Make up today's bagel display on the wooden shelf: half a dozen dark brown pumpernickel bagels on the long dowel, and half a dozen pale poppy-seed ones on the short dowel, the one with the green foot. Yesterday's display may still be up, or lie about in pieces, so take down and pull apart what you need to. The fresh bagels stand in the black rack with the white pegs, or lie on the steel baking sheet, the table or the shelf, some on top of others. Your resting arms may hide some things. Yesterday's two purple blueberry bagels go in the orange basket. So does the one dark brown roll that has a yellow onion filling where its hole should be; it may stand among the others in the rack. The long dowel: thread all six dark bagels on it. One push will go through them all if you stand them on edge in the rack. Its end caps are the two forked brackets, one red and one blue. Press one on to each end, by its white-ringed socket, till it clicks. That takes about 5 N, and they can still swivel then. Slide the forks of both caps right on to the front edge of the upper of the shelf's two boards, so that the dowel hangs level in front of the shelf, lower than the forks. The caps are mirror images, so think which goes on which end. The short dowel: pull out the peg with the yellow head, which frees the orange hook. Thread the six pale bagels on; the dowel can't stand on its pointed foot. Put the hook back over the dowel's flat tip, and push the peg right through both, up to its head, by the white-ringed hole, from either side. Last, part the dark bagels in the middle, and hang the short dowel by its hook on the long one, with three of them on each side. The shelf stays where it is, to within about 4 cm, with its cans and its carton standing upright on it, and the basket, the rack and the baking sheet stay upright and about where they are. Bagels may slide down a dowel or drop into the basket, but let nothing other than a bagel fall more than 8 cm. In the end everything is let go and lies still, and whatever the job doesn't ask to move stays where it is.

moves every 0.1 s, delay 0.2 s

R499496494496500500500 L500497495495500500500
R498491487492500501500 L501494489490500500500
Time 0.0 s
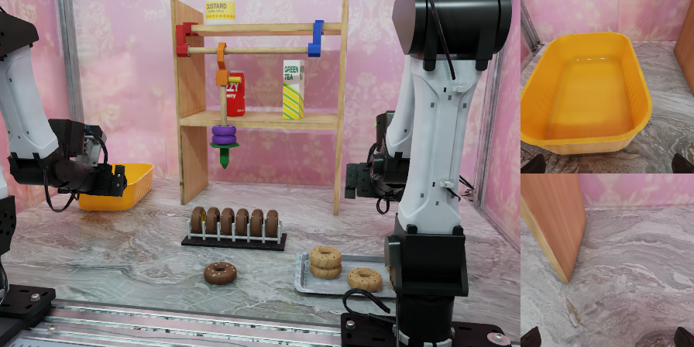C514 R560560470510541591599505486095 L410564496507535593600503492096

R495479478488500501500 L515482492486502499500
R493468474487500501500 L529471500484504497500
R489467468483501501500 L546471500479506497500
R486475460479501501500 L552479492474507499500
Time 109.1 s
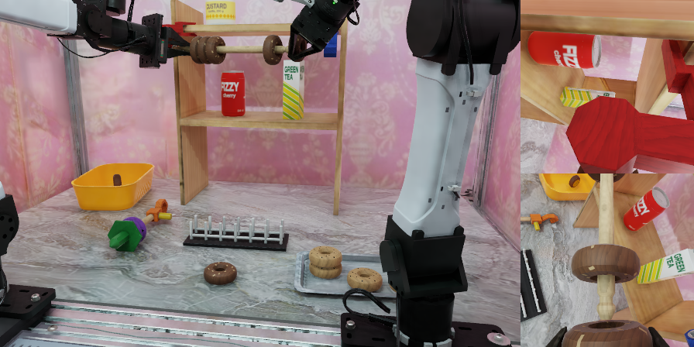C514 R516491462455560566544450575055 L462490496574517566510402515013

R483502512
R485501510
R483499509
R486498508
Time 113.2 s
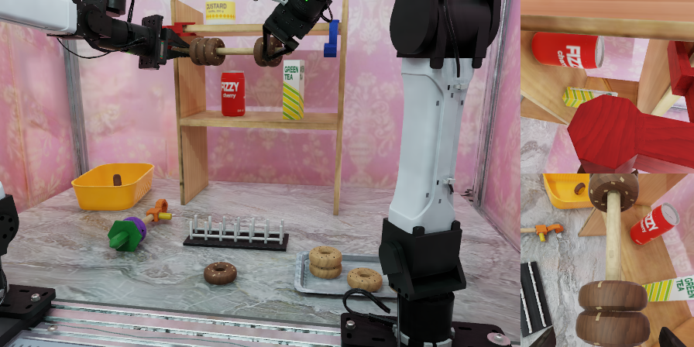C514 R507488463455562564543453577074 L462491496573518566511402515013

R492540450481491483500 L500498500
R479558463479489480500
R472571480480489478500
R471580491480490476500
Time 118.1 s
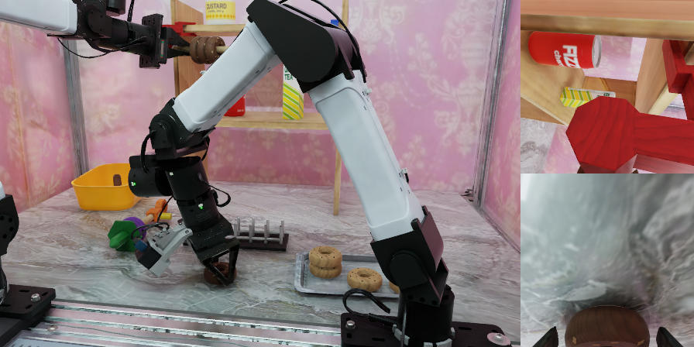C514 R483583419524596511460500592070 L462490496573517566510402515013

R500500500500500500473
R500500500500500500486
R500500500500500500489
R500500500500500500489
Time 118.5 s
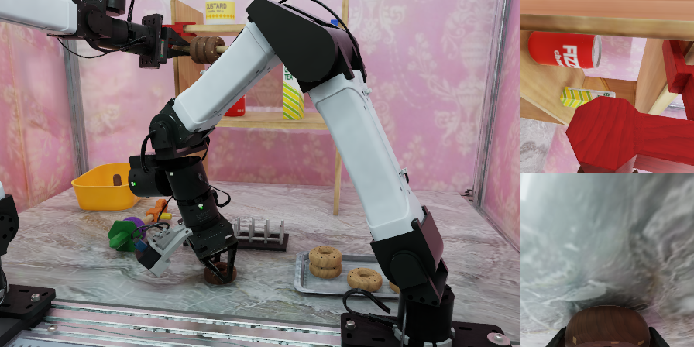C514 R483583419524596511460500592055 L462490496574517566510402515013

R500500500500500500489
R501487500
R503474500
R505457507502501509490
R504440515505501519490
R512425522509503530490
R520422524510504536490
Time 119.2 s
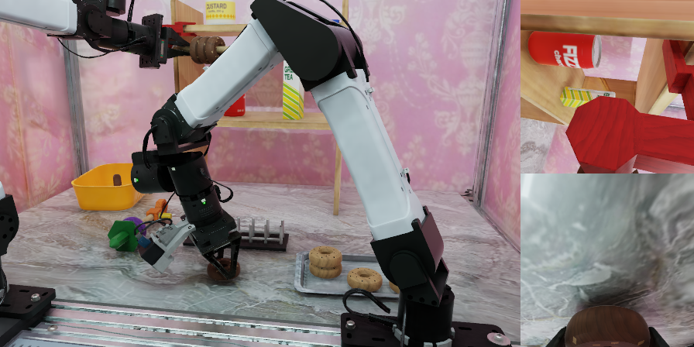C514 R485576421521597512461497592055 L462490496574517566510402515013

R523426524510503539490
R520428524510502540490
R515428524511500542490
R512426524512499543490
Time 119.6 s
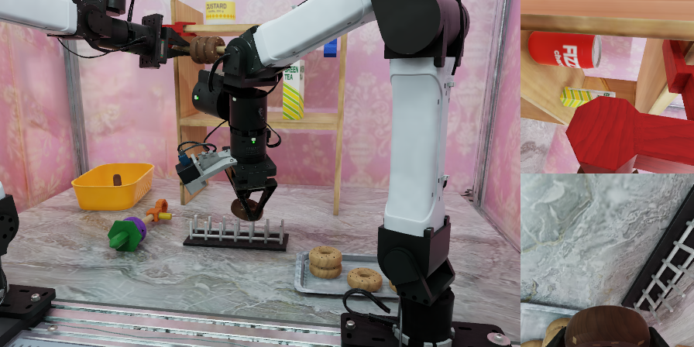C514 R498552430489597523476475594055 L462490496574517566510402515013

R511423524513499544490
R511420524514498545490
R510417525515498545490
R510410526518498546490
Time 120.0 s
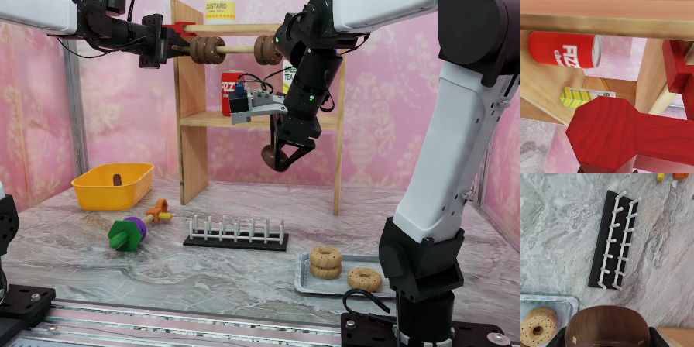C514 R509533439457583536499460592055 L462490496574517566510402515013

R510401527521498546490
R513395527524498545490
R513398526524499541490
R514403524523500538490
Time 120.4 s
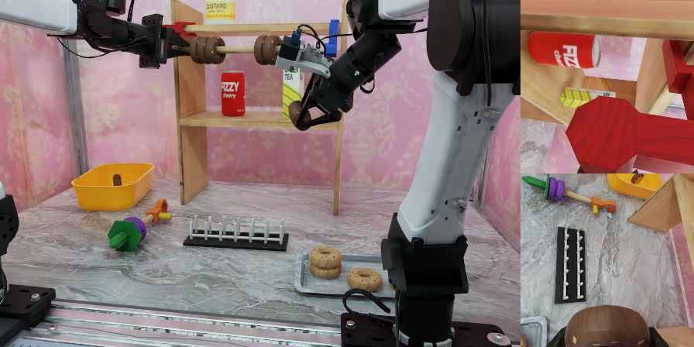C514 R520514451434556551526454585055 L462490496574517566510402515013

R497426520517498527490
R483446517513496518490
R472464510509494510490
R472470506508494507490
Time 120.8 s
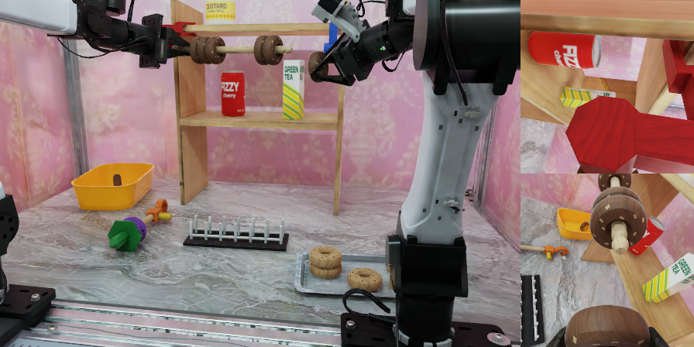C514 R524497460427529561545453576055 L462490496574517566510402515013

R482472502508497505490
R491474501507499503490
R495477501507500503490
R496478500507499502490
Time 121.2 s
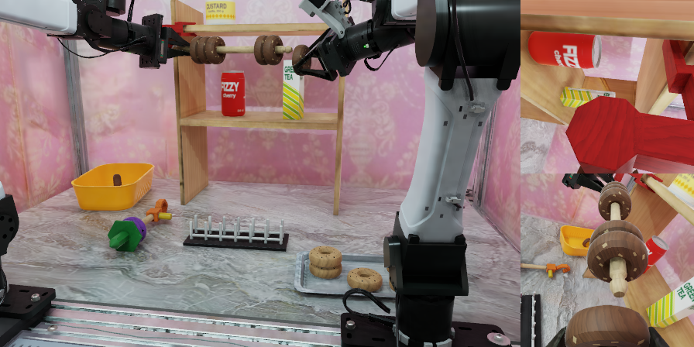C514 R518496461423525558544454577055 L462490496574517566510402515013

R495478499507499502490
R495479498507498502490
R496480498506499502490
R497483498505499501490
